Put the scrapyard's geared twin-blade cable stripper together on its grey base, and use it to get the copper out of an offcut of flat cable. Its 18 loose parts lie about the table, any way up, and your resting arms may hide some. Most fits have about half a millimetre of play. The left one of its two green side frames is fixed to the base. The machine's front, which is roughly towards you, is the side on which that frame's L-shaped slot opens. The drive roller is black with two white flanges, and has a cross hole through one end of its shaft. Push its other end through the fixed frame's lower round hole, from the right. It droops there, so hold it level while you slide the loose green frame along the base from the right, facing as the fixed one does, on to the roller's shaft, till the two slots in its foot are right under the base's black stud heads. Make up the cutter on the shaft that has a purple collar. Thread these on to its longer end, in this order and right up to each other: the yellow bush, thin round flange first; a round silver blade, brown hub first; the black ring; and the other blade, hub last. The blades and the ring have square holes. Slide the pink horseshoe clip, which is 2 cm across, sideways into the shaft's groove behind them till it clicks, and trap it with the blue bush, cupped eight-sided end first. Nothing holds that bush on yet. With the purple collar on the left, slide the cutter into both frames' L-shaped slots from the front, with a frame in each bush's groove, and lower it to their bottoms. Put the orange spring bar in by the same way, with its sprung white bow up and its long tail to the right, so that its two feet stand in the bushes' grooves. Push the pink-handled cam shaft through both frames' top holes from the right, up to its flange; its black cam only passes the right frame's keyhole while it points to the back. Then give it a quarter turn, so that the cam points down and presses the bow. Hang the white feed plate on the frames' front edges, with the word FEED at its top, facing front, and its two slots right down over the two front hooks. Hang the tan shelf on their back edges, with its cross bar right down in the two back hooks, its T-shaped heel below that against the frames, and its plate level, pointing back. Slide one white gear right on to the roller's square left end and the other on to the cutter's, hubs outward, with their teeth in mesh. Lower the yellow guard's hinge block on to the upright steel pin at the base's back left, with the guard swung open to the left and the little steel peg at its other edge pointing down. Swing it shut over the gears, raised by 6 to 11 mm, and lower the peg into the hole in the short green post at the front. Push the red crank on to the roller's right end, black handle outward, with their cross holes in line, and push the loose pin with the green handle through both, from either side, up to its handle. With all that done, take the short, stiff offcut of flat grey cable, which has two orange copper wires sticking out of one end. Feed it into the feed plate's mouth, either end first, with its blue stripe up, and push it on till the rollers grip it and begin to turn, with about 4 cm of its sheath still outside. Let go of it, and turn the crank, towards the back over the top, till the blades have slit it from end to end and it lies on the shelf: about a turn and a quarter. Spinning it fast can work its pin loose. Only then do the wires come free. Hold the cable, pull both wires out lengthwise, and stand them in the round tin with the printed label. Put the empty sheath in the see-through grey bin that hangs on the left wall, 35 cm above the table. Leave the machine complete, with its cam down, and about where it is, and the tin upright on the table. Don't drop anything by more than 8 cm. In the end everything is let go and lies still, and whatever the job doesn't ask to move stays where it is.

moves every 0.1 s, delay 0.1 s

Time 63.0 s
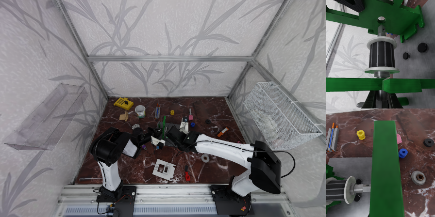C551 R536669334513568573598500482010 L504681344581518556497596473016

hold
hold
hold
hold
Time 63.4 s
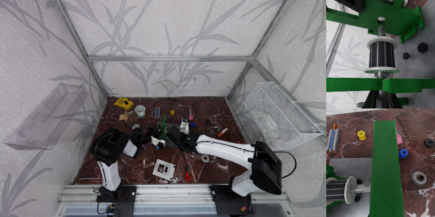C551 R536669334512567573598501482010 L504681344581518556497596473016

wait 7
R499497499498498500491
R498495499496497501491
R498498500496497501491
R498501499496497501491
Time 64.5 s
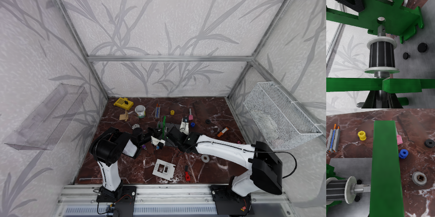C551 R535669334512567574599501483010 L504681344581518556497596473016

R497502498496497501491
R497502498496497501491
R497502498496497501491
R497502498496497501491
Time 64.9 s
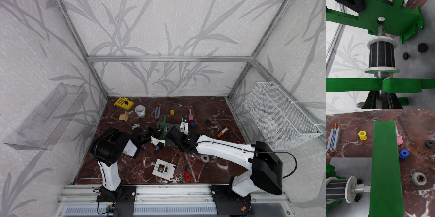C551 R535669334512567574599500484010 L504681344581518556497596473016

R497502498496498501491
R497502498496498501491
R498502498496498502491
R498502498496498502491
R498502498496498501491
R497502498496498501491
R497502498496498502491
R498502498496498501491
R497502498496498502491
R497502498496498502491
R497502498496498501491
R497502498496498501491
R498502498496498502491
R498502498496498501491
R497502498496498501491
R497502498496498501491
R498502498496498502491
R498502498496498502491
R497502498496498501491
R497502498496498501491
R497498497496498502491
R497495497495498502491
R497498497495498502491
R497501497495498502491
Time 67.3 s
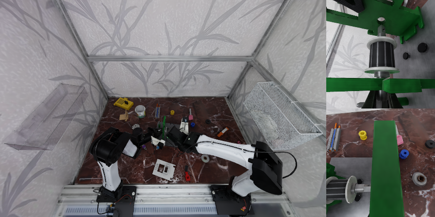C551 R535669334511567573599500484010 L504681344581518556497596473016

R497502497496498502491
R497502497496498502491
R498502497496498502491
R498502497496498502491
R497502497496498502491
R497502497496498502491
R497502497496498502491
R497502497496498502491
R497502497496498502491
R497502497496498501491
R498501498497498501491
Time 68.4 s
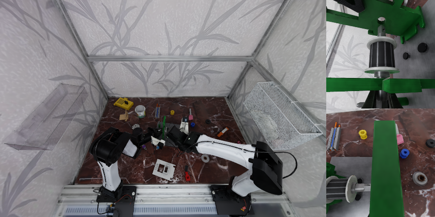C551 R535669334511568572599501485010 L504681344581518556497596473016

R498501498
R498501498
R499501498
R499501498
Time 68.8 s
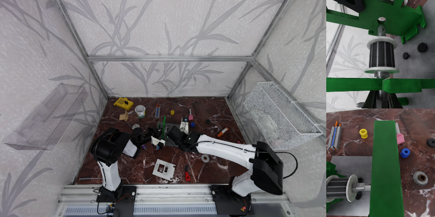C551 R535669334510569572599501485010 L504681344581518556497596473016

R499501498
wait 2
R496501499
R492501499
R489501500
R487502502498501500491
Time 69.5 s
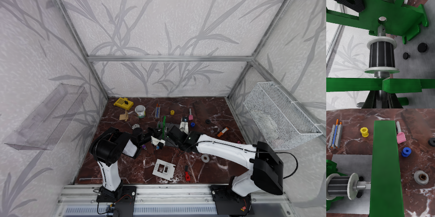C551 R534669334509570571599501486010 L504681344581518556497596473016

R485502503
R483502502
R484503502501500499491
R482503502
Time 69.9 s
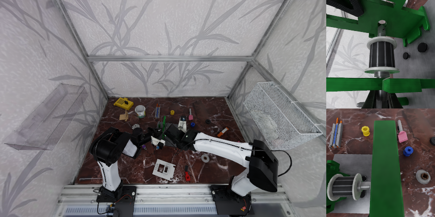C551 R532669334511571569599500485010 L504681344581518556497596473016

R479503502
R477503503
R475503503501499503491
R473503503501499504491
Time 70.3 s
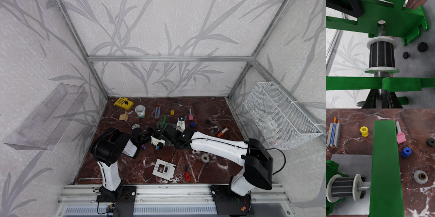C551 R531669335516570569598494484010 L504681344581518556497596473016

R472503503501498505491
R470503503502498506491
R468504503502497507491
R467504503502497508491
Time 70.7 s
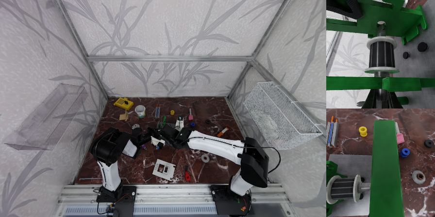C551 R531669335518570569598491483010 L504681344581518556497596474016

R467504503502497509491
R468504503502497510491
R468504503502497510491
R468504503501497511491
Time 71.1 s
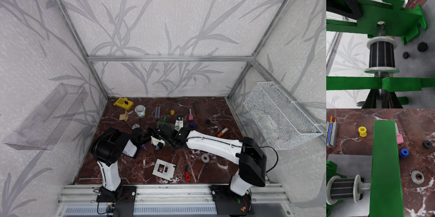C551 R531669335520570569598490482010 L504681344581518556497596473016

R468504503501497511491
R468504503502497511491
R468504503502497511491
R468504503502497511491
R468504503501497510491
R468504503502497511491
R468504503502497510491
R468504503502497511491
R468504503502497511491
R500500500500500500491
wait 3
R500501499501499503491
R502501499501499505491
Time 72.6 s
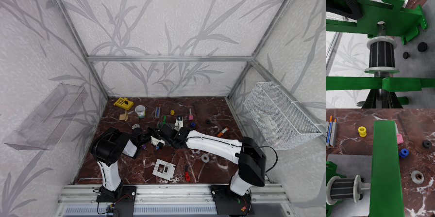C551 R531669335520570569598490482010 L504681344581518556497596473016

R504502499501498507491
R504502500501498507491
R504502500501498507491 L499500501500501500490
R504501501501498507491 L499500501500502499490
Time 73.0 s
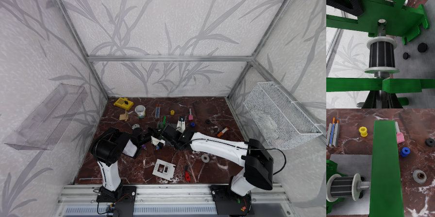C551 R533669334514570570599497483010 L504681344581518556497596473016

R502501501501498505491 L500501501500504499490
R500501501501498503491 L500501501500505498490
R498500501 L500501501500504498490
R498500502 L500500500
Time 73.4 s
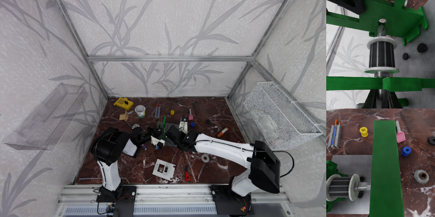C551 R534669334511570571599501484010 L504681344583517553497596473016

R498500502
R498500501
R498500501
R498500501
R499500502
R499500502
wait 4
